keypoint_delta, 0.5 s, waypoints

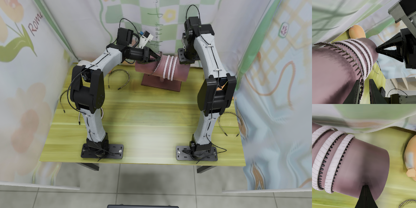R 159 676 585, -4 97 26, 99 0 14, 0. L 20 663 598, 93 35 10, 36 -80 -49, 15. Camera 885, 1 89 46, 100 -2 0

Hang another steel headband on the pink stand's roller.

R495527507498504482498505482 L516477493482549518458548527
